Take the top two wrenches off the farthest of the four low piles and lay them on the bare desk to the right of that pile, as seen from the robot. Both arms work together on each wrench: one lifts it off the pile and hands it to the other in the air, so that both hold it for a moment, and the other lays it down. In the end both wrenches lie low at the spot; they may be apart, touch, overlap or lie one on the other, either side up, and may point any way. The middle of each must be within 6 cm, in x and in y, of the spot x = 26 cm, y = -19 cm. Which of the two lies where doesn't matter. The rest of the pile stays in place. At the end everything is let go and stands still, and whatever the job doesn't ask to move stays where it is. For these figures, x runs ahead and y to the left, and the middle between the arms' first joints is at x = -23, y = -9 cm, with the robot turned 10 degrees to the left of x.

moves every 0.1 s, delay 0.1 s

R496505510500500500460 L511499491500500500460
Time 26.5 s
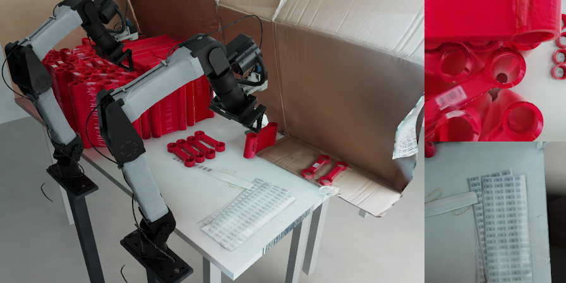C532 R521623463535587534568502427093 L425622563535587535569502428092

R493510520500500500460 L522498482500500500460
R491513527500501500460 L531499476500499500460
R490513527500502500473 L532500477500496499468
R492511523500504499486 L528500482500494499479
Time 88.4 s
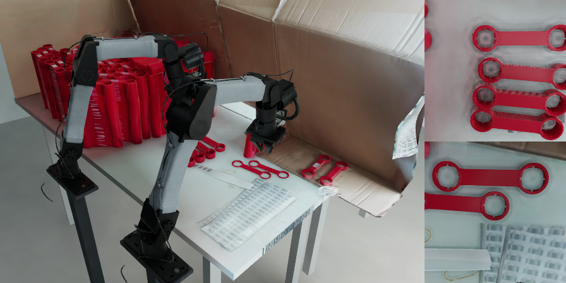C532 R541668498508596525583507445025 L478658551519596520569501428021

done
